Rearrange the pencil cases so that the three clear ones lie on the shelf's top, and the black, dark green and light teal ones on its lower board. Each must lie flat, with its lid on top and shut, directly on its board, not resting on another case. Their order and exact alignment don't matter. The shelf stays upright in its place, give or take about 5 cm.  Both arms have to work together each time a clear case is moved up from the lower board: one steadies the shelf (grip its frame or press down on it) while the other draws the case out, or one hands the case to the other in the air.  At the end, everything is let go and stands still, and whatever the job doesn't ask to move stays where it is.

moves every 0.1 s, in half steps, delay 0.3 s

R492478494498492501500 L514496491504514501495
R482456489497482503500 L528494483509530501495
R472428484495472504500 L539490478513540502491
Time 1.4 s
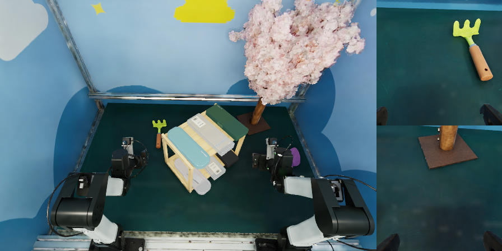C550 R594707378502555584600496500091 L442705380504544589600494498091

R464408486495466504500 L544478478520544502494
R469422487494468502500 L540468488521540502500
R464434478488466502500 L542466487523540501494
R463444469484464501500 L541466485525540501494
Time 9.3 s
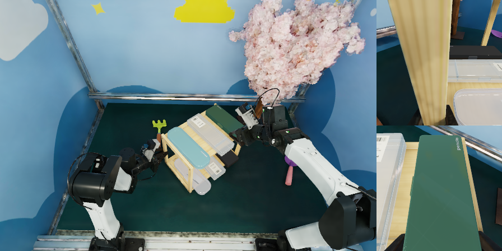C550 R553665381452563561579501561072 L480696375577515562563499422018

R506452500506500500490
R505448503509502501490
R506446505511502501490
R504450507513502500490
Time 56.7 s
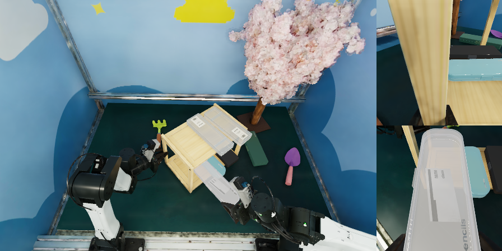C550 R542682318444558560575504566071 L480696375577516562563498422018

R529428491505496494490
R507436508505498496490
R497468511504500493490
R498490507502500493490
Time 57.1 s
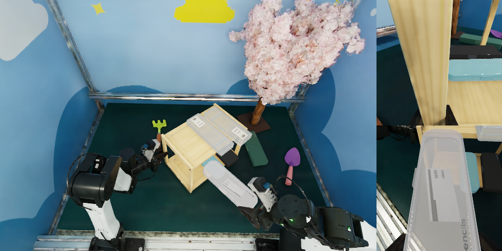C550 R551667311441558556570504571071 L480696375577516562563498422018

hold
R505496496
R505496496
R505496496
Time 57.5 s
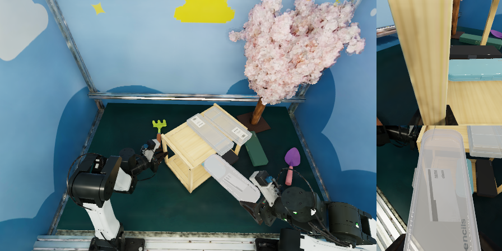C550 R551661312443559557571501570071 L480696375577516562563498422018

R503494497
R504494499
R502494501
R503496503
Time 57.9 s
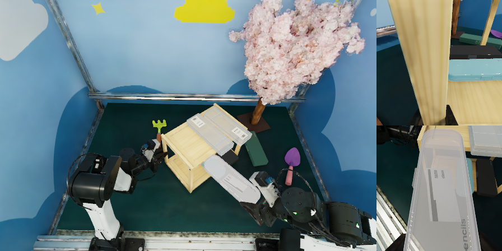C550 R551661312443559557570500571071 L480696375577516562563498422018

R503496503
hold
hold
hold
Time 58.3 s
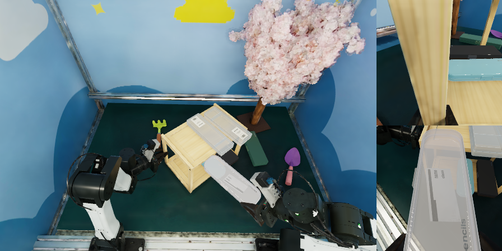C550 R551661312442559557570500571071 L480696375577516562563498422018

hold
hold
R479494519498502501490
R459488538498506499490
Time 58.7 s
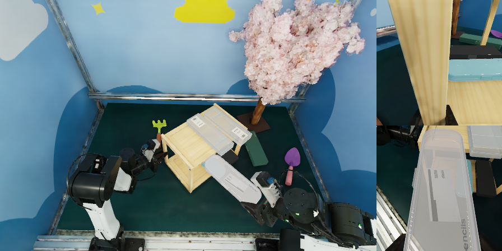C550 R551661312442558557570500571071 L480696375577516562563498422018

R440484556496506499490
R423480561496502501490
R418476561497500505490
R437474540500496508490
R440474542503496510490
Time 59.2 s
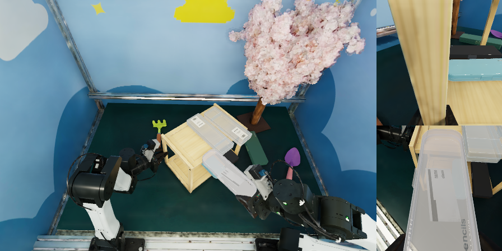C550 R547660318449562559575498567071 L480696375577516562563498422018

R440480550500496508490
R431474563500498508490
R444478549502498508490
R442484549502496508490
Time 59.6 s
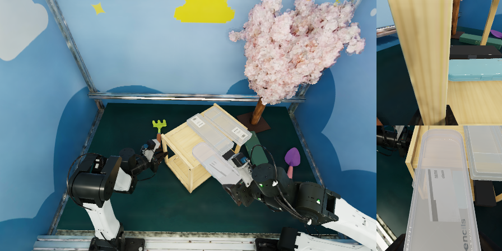C550 R538659326451564559576498565071 L480696375577516562563498422018

R445486552500496506490
R435478568502498508490
R445484552502498508490
R446490550502496506490
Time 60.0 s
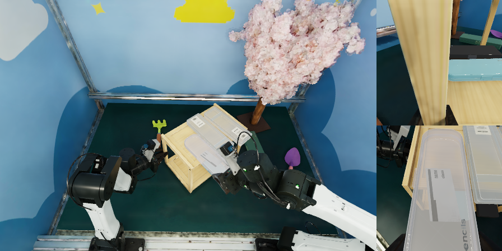C550 R531658334452565559577498564071 L480696375577516562563498422018

R446490556500498506490
R451488551500498506490
R466492531502496506490
R484496509502494506490
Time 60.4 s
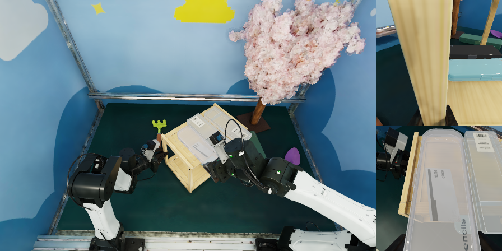C550 R523657343453565560578498563071 L480696375577516562563498422018

R489494505502494506490
R491494505500496506490
R491496505499496504490
R492496502
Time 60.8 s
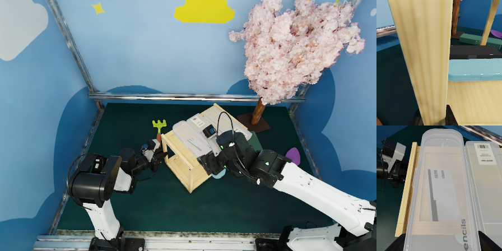C550 R519656348453565560578498562071 L480696375577516562563498422018

R493524504
R494550506
R496566507
R501570502
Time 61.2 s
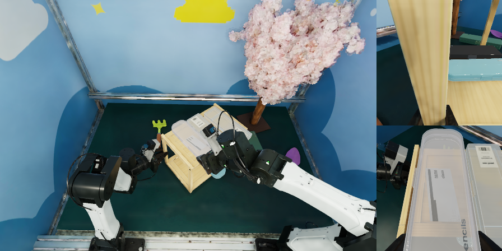C550 R518656348451564560577500563071 L480696375577516562563498422018

R499548502
R497536505
R499526502500500500514 L500500500500500500537
R502522501500500500510 L500500500500500500537
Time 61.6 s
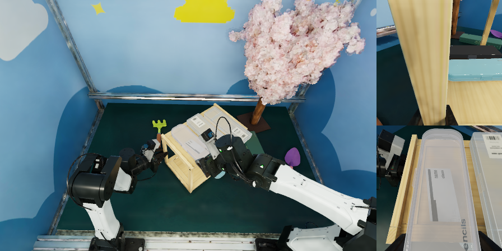C550 R518663349451564559577500564071 L480696375577516562563498422018

R504522499499500498507 L500500500501500502528
R509528495496502495500 L500500500506500505500
R510530493494502494500 L500500500506500505500
R512530492493502492500 L500500500506500505500
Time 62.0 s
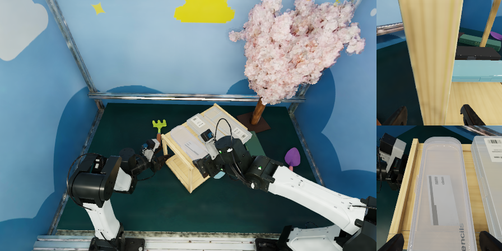C550 R516663350449561561577501564081 L480696375577516562563495423053

R510528493494500494500 L500500500506500505500
R518500482494500494500 L484500488506500505500
R523472472496500495500 L467500475
R525450467 L447498456
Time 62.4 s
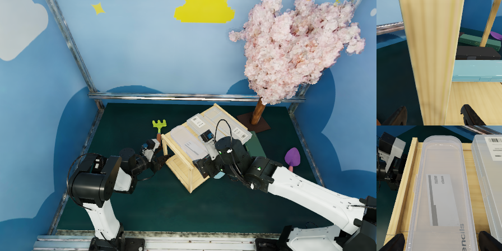C550 R517665350449561561577501564080 L480696374577516562563495423054

R524434470 L437494444
R518440476 L450494446502506499500
R531466480500504500500 L459498448500508500500
R547484483 L465502446499510498500
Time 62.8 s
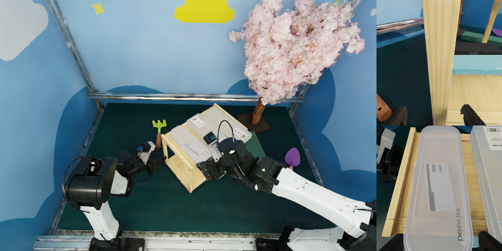C550 R520663347451564559577500564080 L474696371575517564565497424054

R569504492499508498500 L476504457498510499500
R583524498497510497500 L493506471498510499500
R580538501496508495500 L507504481498510499500
R569544506496506495500 L506504486498506499500
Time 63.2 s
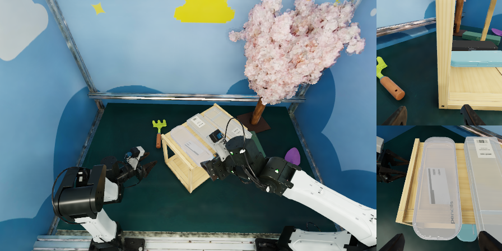C550 R524657344450562561577501564080 L465695365574515565566499425054

R564546510497506497500 L505504488
R563548514498508499500 L503504491
R539528511 L502504493
R536524514503504503504 L501502496
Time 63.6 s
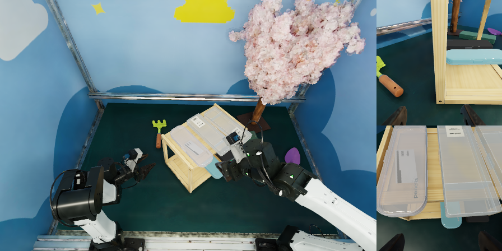C550 R539663346456564564582500557080 L465695363576515563564498423054

R538526522505504503500
R554540527505510503500
R536528520505506503500
R531526520505504503500
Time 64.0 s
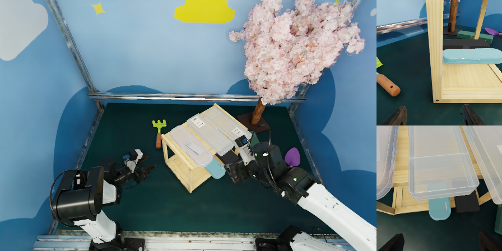C550 R548670348461565565586500552083 L465696362577515562563498422054

R535524525506506505500
R551536530505510503500
R536526522505506503500
R532526524507506502500
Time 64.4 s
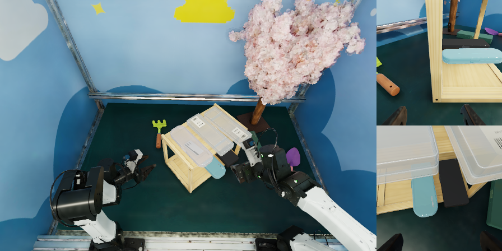C550 R557678351466566567589500545084 L465696362577515562563497422054

R536528529507506502500
R552542532507510502500
R535532527505506503500
R533530525507506502500
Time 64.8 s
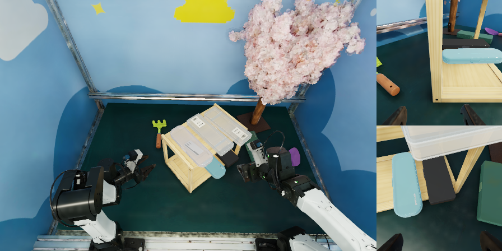C550 R565685354471566569592500538084 L465696362577515562563497422054

R536528529507506502500
R552542532507510502500
R537532526504506501500
R535530527509506501506
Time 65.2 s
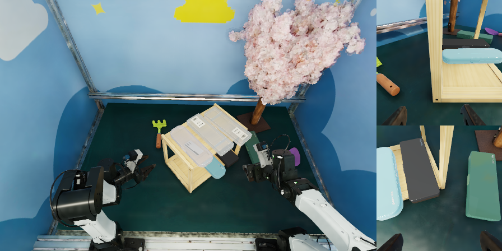C550 R573692358476566571595501531084 L465696362577515562563497422054

R536524529511506501506
R544532528509508501500
R539528526507506502500
R519508521509502501500
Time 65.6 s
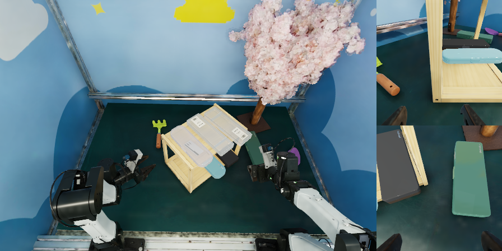C550 R582700361482566573597501524088 L465696362577515562563497422054

R515504521511500501500
R512506517508500500500
R517514514
R514514512504502501500
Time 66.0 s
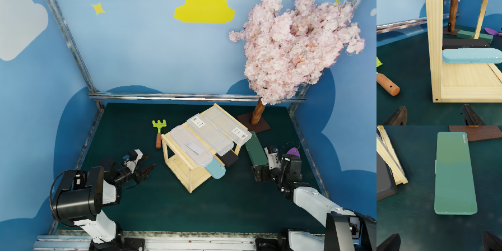C550 R588706363486565574598501518089 L465696362577515562563497422054

R512508511
R509508510
R509508510502500501500
R509510510
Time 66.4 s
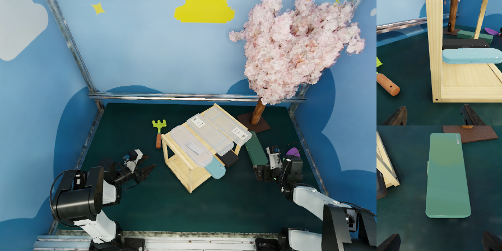C550 R591708364488564576599500515089 L465696362577515562563497422054

R506510506502500501500
R502506506
R497502503
R497500503
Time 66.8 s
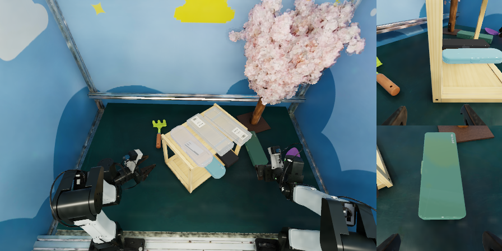C550 R594709366489563577599500514089 L465696362577515562563497422054

R497502503
R496504501
R498504501
hold
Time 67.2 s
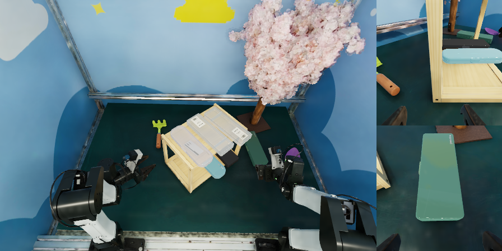C550 R594709366489562578599500513089 L465696362577515562563497422054

hold
hold
R499506523
R500512546
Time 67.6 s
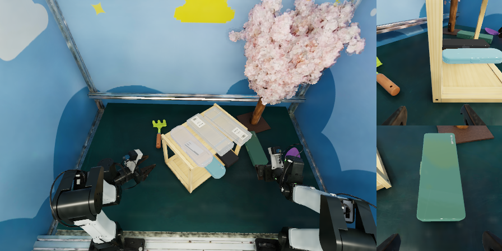C550 R594710366488562577599501514089 L465696362577515562563497422054

R496520562
R498510576506500498500
R494504569511500496500
R495506560511502496500
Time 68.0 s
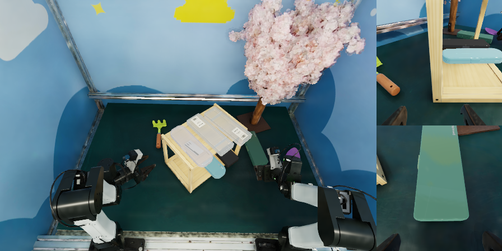C550 R594714368488566575599502514089 L465696362577515562563497423054

R493504546510502497500
R493500540510504499500
R495488533510504499500
R497488524508504500500
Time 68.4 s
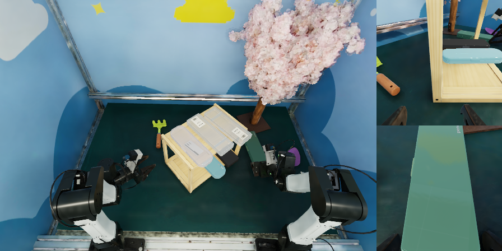C550 R593720375487566574599502516089 L465696362577515562563497423054

R500486519504504499500
R499488517504504499500
R500490515
R500490515
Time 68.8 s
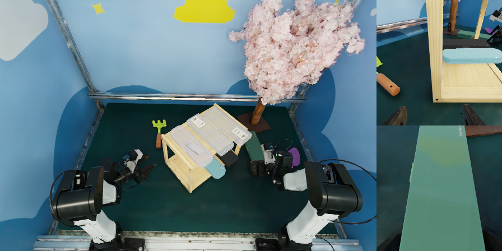C550 R592720377487564576599501517089 L465696362577515562563497423054

R500492513
R500496508
R501500502500502500468
R499504498498502501468
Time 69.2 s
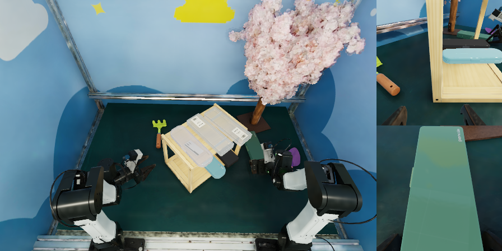C550 R592719379487563577599500516089 L465696362577515562563497423054

R499502498498500501483
R499502498498500501487
R501502498498500501487
R499502498498500501487
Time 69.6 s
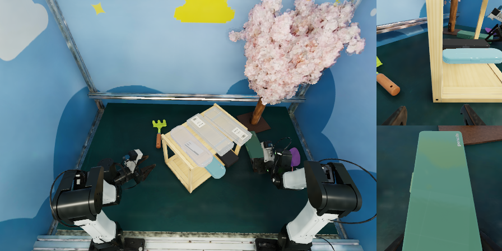C550 R592719380488562577599501515072 L465696362577515562563497423054

R499494498
R501484498
R501458489
R502432480
R504438484
R505456494
R503486497
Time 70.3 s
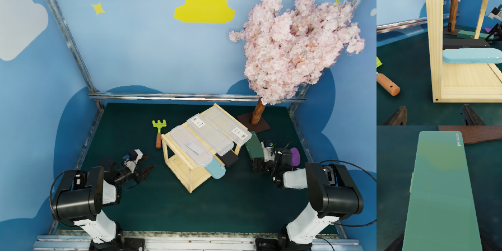C550 R592717379488564576599501515072 L465696362577515562563497423054

R501496498
R501490502
R502486506506500500490
R502484506506500500490
